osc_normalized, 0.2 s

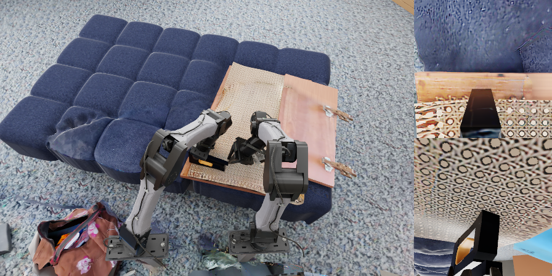R 296 -137 77, 0 54 -84, -100 -1 0, 15. L 334 0 59, 6 31 -95, 93 -36 -6, 22. Camera -156 -9 963, 53 -4 -85, -4 -100 1

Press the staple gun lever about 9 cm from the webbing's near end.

[-0.048, -0.035, -0.071, -0.072, 0.053, 0.019, 0.67, 0.006, -0.004, 0.015, -0.002, -0.012, 0.000, 1.00]
